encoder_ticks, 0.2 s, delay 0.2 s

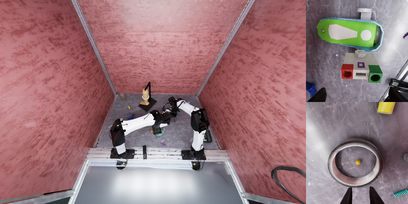R joints 22 115 89 -63 -1 -50, 353 -158 68, 2 2 -100, 96 -29 1, 23. L joints -62 100 89 -77 -10 13, 179 28 157, 17 4 -98, -95 -26 -17, 81. Camera -130 52 873, 64 0 -77, 1 -100 1
2303,3352,3058,1336,2034,1474,23,1341,3187,3065,1175,1938,2196,81

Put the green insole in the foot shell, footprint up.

2323,3388,3077,1336,2041,1475,21,1335,3185,3033,1202,1942,2235,82
